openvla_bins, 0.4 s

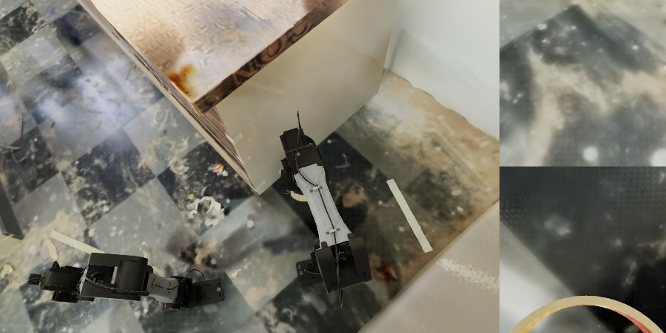R 161 60 1002, 17 31 93, 98 -1 -18, 83. L -604 380 1097, -71 26 66, 7 -90 42, 51. Camera 1107, -20 -43 -88

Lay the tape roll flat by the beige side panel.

157 102 148 150 132 130 216 128 128 128 128 128 128 144
